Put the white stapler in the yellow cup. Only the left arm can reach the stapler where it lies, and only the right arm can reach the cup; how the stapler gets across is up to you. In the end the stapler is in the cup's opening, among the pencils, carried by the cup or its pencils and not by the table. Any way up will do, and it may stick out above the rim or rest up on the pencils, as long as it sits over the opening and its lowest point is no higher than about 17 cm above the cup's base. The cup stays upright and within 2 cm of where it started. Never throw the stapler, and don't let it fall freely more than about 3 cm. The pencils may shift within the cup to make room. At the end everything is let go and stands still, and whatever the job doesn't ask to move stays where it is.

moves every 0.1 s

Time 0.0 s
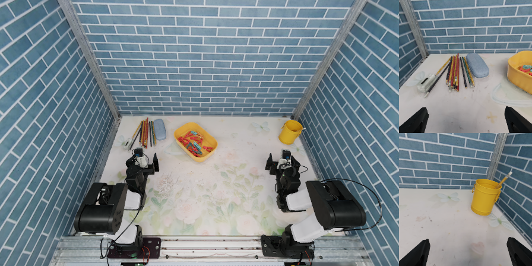C549 R603687377523512597597486478093 L440689376493518598600502507092

L494501505495501500462
L487503509491502500462
L478502517485504501479
L474500521481507501500
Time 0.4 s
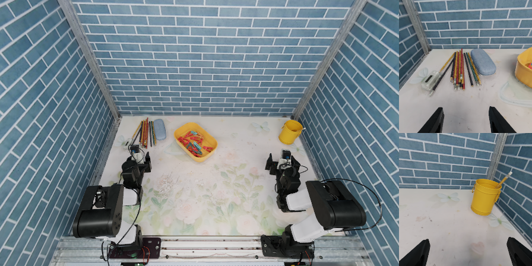C549 R603687377523512597597486478093 L433690380492526596600502508055

L474506522475510501500
L477514518471512501500
L480520515469513500500
L480527513467513499500
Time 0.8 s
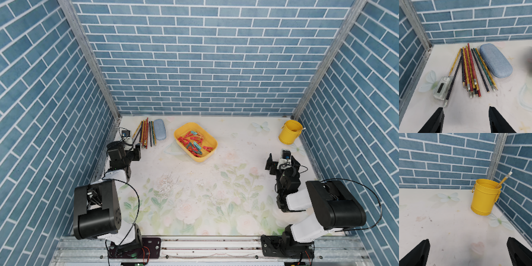C549 R603687377523512597597486478093 L422687389497545589600504502055

L479530510466512499500
L478527509466512499500
L478527508468512499500
L479528507470511498500
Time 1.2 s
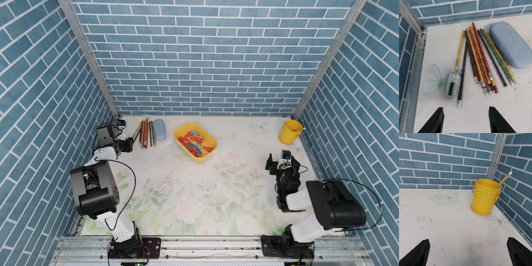C549 R603687377523512597597486478093 L411691398503568573600504493055

L486527499475509498500
L491527495479508498500
L494523494484507498500
L492518499487505498500
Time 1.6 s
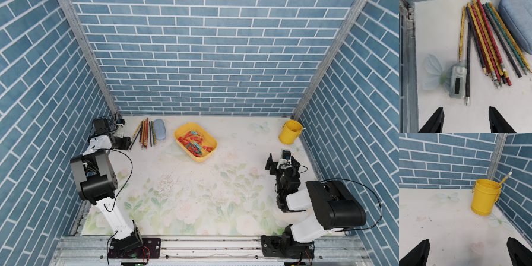C549 R603687377523512597597486478093 L407698399507581558599501487055

L492515500490504498500
L493511500492504499500
L494510500493503499500
L494508500494503499500
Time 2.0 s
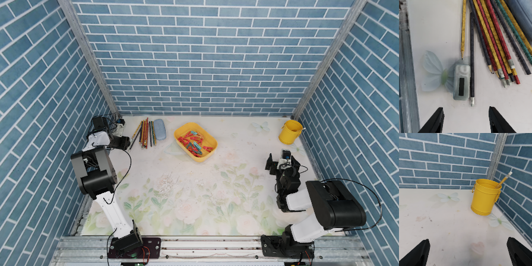C549 R603687377523512597597486478093 L404701400509585553599500484055

L494508501494502499500
L493509500494502499500
L494508500495502500500
L495507499496502500500
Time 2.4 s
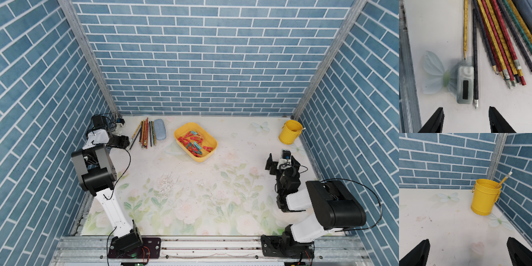C549 R603687377523512597597486478093 L403703401510586549598499483055

L497505497496501500500
L497503498
L497503498
L497503499
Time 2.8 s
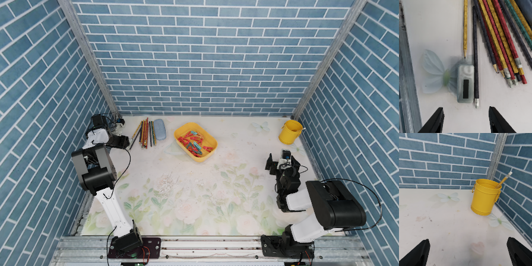C549 R603687377523512597597486478093 L403703401510587548598499482055

L498504498
L498502499
hold
hold
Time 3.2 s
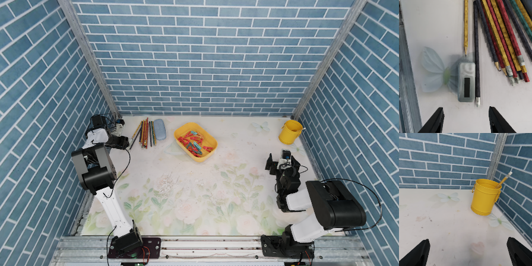C549 R603687377523512597597486478093 L402704401510588547598498482055

hold
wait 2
L501506505501501500500
L502511509
L502514513
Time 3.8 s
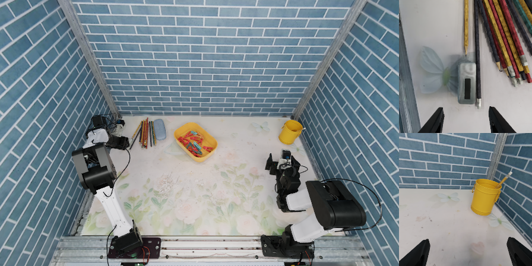C549 R603687377523512597597486478093 L402706401511588546598497482055

L503512515502502500500
L503507514503502500500
L502503513503502500500
L504502513503502500500
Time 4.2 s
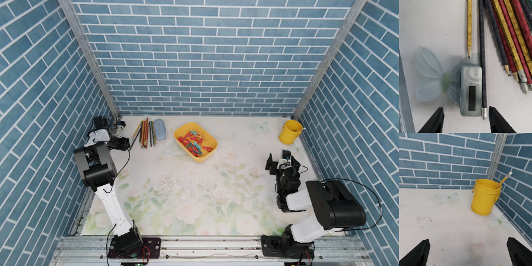C549 R603687377523512597597486478093 L401710403511589545598497482055

L505503513503502500500
L506505512503502500500
L507504511503502500500
L506501510503502500500
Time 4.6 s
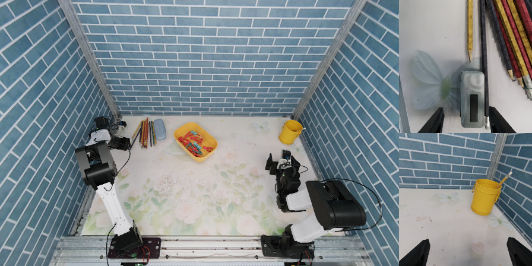C549 R603687377523512597597486478093 L401712405511589545598497481055

L505498509503502500500
L504496508503502500500
L504497507503502500500
L505498506
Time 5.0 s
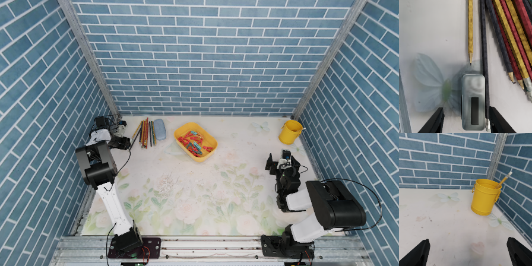C549 R603687377523512597597486478093 L401712406511588546598498481055

L505499505
L505499505
L505500503
L503500501
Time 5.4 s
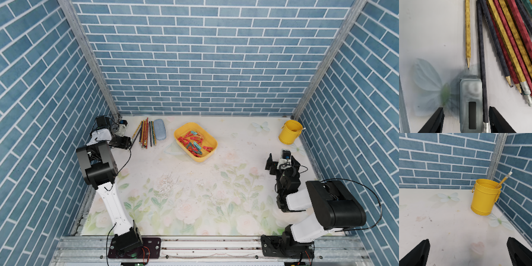C549 R603687377523512597597486478093 L402711407511587547598498479055

hold
L501502499
L500502498
L500502498
L500502498
L500502498
L500502498
L500502498
L500502498
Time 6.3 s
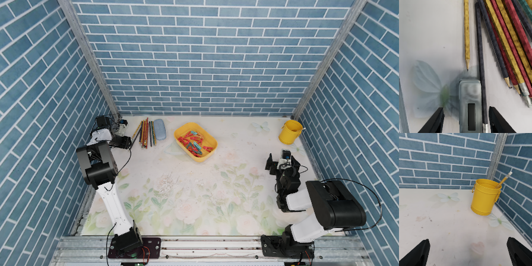C549 R603687377523512597597486478093 L402711407512587548598498479055

L500502498499500500460
L500501499499499500460
L500500499500500500465
L500500499499499500476
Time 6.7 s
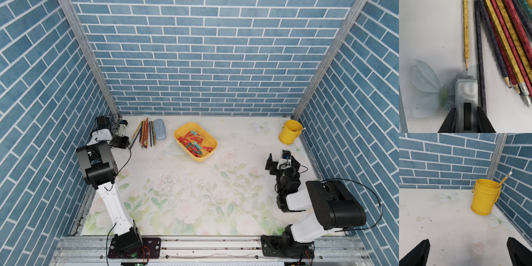C549 R603687377523512597597486478093 L402711407512587548598498479025

L500500499499499500476
L500500499499499500476
R493497499499495500465 L502487498500501499490
R487494498499490500465 L504475497501503498490
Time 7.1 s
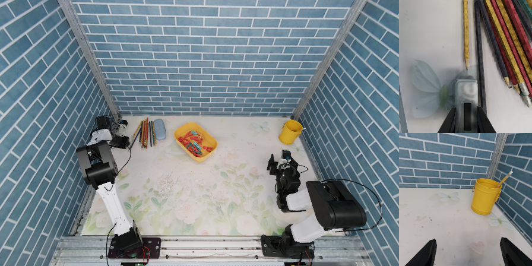C549 R603687377522512597597486480068 L403711407512587547598498479025

R480491497498486500482 L508460496502505497490
R477491497497483500500 L511446497504508496490
R475496496495481500500 L512435500507509497490
R474499496494480499500 L521432498510511496490
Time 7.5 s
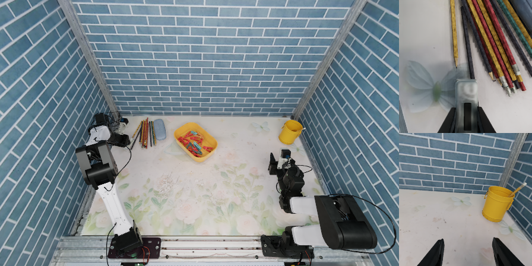C549 R597682375507512599599487494059 L406705405519588544596492473025

R472499497494479499500 L530433493511513495490
R471497498495480499500 L535439490511514494490
R471493498496480500500 L540448487511515493490
R472490499497480500500 L546458484510516492490
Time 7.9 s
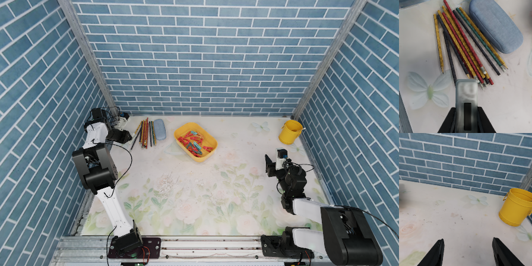C549 R589681374489516598598487513059 L413693403529583548592489463025

R473488498497480500500 L548463484509516492490
R473488498497480499500 L548462485510516492490
R472488497497479499500 L547459486512516492490
R472489497497479499500 L546458485512516492490
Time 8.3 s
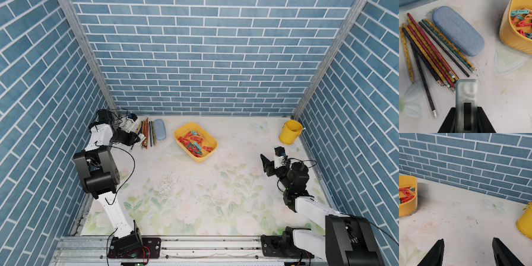C549 R582678373471519594594488532059 L427688397542578546585484450025

R472489496497479500500 L546458485513516492490
R472488495497479500500 L547458485513516492490
R473487494498479500500 L546460484512516491490
R473485494498479500500 L547460484513516491490
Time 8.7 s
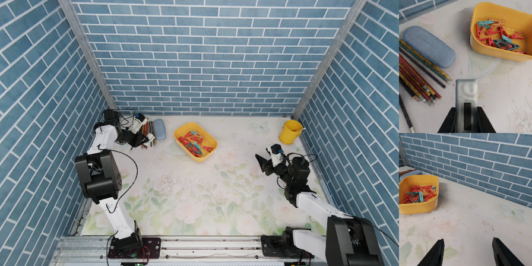C549 R574676372453522586586490549059 L440682393554572544576481437025

R473486494498479500500 L547461483513516491490
R473486494498480500500 L546463482512515491490
R473488493497480500500 L547464484513515491490
R472491493496479500500 L547467484513515490490
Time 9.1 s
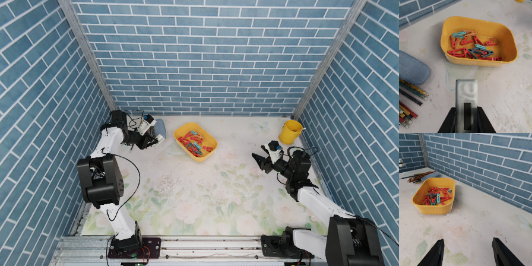C549 R568671372439522576577491564059 L453678388565565539565479427025

R472492493496479500500 L546470483513515490490
R470491492496478500500 L546471484514515490490
R470491490497478500500 L546471484515515490490
R471490490497478500500 L546471484515515490490
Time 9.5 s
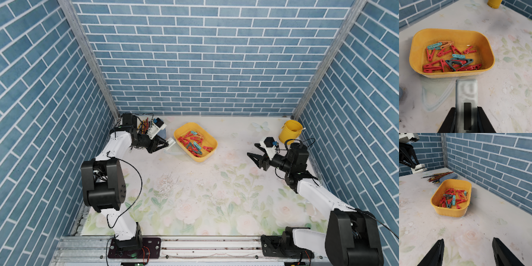C549 R560668371426524563563493577059 L467677382575558532552478417025

R472490490497478500500 L546470484515515490490
R472490490496478501500 L546470484514515490490
R472491489496479501500 L545470485514514489490
R472491488496478501500 L545471484513514489490
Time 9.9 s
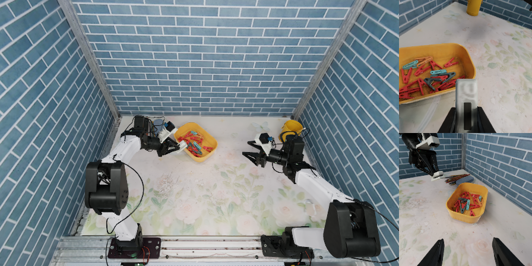C549 R553665370416526547548494588059 L481676377583551524538481409025

R472491488496478501500 L545471483513514488490
R474490488496479501500 L544471484513513488490
R472493487495479501500 L544470483513513488490
R470496487495478501500 L543469484513513488490
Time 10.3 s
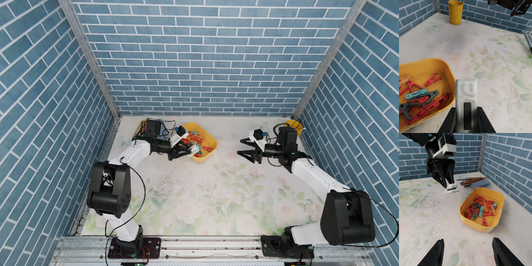C549 R545662369408527530530496595059 L495676372589543515524484404025

R470498488495479501500 L540469485513513488490
R478499488495484501500 L529470489511510490490
R482500488496487501500 L524472491510508491490
R483499489496488501500 L521475491509508491490
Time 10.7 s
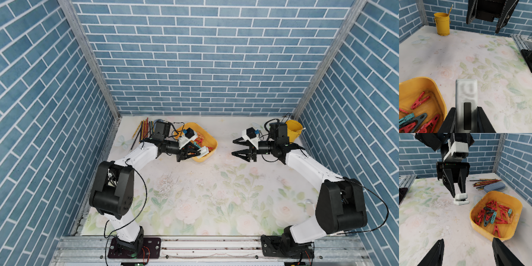C549 R538662367405528516517499599059 L504673369592537509514489402025

R482499492497488502500 L520477491508507492490
R483499493497489502500 L519479490507507492490
R486500493497491502500 L516481492506506493490
R488498493497492502500 L513482494506506494490
